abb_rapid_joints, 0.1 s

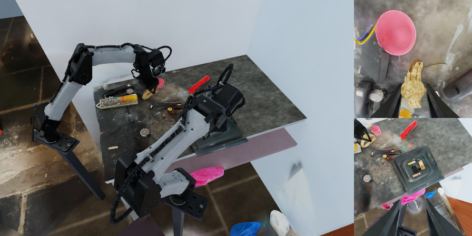R joints -19 53 58 -65 -21 -34, 224 -323 217, 56 18 -81, 35 -94 2, 46. L joints -32 139 122 -65 -4 -13, 436 55 46, 16 -1 -99, -32 -95 -4, 43. Camera -246 -417 806, 58 27 -77, 42 -91 0
T_ROB_R: MoveAbsJ [-19.2,53.2,58.4,-65.3,-21.1,-34.3], vmax, fine, tool0;
T_ROB_R: g_MoveTo 46.0;
T_ROB_L: MoveAbsJ [-31.6,138.5,121.7,-64.7,-4.4,-12.9], vmax, fine, tool0;
T_ROB_L: g_MoveTo 42.6;

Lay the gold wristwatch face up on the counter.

T_ROB_R: MoveAbsJ [-19.2,53.7,58.3,-66.4,-20.9,-33.8], vmax, fine, tool0;
T_ROB_R: g_MoveTo 46.1;
T_ROB_L: MoveAbsJ [-31.9,138.3,119.9,-64.1,-4.5,-12.1], vmax, fine, tool0;
T_ROB_L: g_MoveTo 32.3;
